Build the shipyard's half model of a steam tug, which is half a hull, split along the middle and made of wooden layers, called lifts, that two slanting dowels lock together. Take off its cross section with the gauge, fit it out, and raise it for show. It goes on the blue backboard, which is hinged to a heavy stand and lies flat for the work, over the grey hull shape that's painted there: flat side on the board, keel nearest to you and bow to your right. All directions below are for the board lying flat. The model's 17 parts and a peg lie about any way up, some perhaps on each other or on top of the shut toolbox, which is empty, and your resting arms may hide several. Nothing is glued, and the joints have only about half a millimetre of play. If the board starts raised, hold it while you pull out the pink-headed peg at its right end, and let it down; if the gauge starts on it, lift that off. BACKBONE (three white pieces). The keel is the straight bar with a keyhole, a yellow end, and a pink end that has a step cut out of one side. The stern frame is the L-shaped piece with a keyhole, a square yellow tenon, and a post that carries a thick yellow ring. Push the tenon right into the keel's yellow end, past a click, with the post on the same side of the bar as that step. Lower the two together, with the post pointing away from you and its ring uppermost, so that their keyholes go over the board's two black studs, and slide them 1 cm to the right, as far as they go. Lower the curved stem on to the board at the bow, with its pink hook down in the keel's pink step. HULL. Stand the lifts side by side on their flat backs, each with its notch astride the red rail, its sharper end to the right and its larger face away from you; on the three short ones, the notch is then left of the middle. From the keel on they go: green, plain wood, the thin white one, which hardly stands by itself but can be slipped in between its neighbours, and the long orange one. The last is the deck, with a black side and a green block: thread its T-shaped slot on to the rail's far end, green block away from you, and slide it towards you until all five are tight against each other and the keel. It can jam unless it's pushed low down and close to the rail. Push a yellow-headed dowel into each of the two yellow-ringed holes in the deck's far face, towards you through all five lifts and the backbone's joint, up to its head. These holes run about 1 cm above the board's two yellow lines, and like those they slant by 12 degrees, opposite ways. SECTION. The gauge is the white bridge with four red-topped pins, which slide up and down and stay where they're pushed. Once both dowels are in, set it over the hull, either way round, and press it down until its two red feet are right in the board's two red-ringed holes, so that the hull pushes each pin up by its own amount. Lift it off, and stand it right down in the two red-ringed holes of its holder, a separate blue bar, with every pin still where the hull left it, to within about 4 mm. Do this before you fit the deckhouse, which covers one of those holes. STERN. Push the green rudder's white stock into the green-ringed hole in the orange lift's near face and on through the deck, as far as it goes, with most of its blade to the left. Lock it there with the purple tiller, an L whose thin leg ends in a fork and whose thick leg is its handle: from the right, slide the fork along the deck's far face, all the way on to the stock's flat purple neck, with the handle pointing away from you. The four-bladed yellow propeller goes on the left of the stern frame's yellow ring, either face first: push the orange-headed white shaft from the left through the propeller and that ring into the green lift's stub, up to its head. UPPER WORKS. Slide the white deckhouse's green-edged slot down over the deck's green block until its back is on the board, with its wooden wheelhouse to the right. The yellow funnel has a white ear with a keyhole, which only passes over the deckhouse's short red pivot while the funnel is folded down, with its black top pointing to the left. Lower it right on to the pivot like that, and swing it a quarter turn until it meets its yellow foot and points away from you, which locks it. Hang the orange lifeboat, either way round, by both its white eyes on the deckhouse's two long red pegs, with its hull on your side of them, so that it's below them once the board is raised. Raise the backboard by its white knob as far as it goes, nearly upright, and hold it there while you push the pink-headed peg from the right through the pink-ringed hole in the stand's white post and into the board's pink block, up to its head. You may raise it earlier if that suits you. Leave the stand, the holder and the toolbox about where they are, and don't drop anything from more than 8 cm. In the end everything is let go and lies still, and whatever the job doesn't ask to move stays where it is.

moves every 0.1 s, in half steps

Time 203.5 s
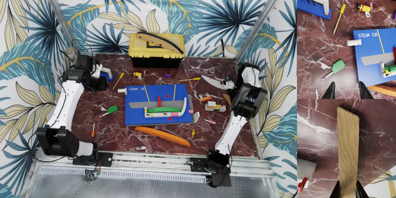C560 R625738375509596475594500533020 L440693375524587543597477493034

R510414497519528491490
R520380499533550482490
R528360498545570479490
R530356498551578479490
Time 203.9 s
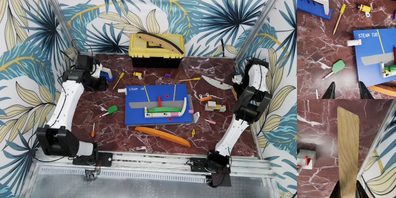C560 R629721375514598489598487512020 L440693375524587543597477493034

R522366493553582485490
R515374491553582489490
R504378496558582494490
R496378502562580496490
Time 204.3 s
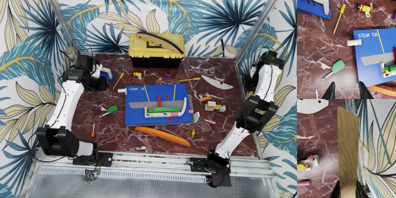C560 R631701372522597508594481471020 L440693375524587543597477493034

R470382528568576502490
R447388552574570505490
R417416588571554511490
R391444617567536518490
